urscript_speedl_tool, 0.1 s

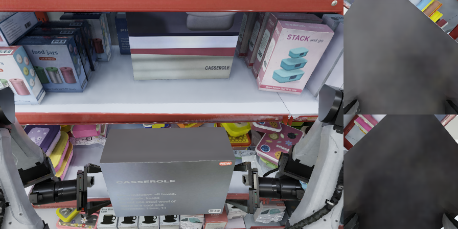R 177 601 326, -93 28 22, 3 67 -74, 93. L -184 598 320, 93 24 26, -3 -69 73, 93. Camera 428, 1 68 73, 100 -1 0

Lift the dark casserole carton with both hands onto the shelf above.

speedl(in_tool([-0.094, -0.056, -0.023, 0.01, -0.01, -0.19]), a=5) # right
rq_move(0) # right
speedl(in_tool([-0.124, 0.051, -0.008, -0.03, -0.04, 0.13]), a=5) # left
rq_move(0) # left
